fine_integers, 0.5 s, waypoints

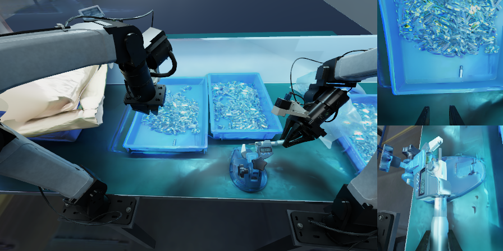R 213 -216 89, -45 62 -64, 86 12 -49, 18. L 248 187 162, 21 1 -98, 0 -100 -1, 23. Camera -121 28 542, 64 9 -76, 9 -99 -4
21288,-21649,8912,-16636,-15521,-1326,1821,24797,18714,16204,-31122,43,-3374,2337

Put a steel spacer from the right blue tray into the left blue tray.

21079,-21855,8645,-16533,-13879,1348,3390,25023,18878,17193,-31078,17,-3902,2392
